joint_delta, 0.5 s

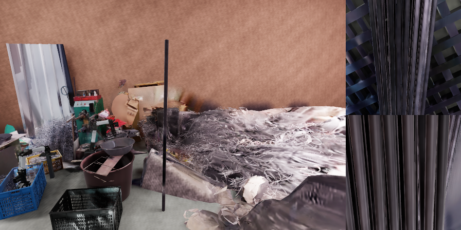R joints -81 103 107 -87 1 -15, 49 -654 604, 0 -12 -99, -92 -39 4, 38. L joints 157 168 92 -14 2 -11, -368 467 101, 0 3 -100, 21 98 3, 77. Camera -2707 -1062 1608, 95 -19 -24, -19 -98 0

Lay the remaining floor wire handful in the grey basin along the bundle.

R478519469580487510462 L494544525506481493499
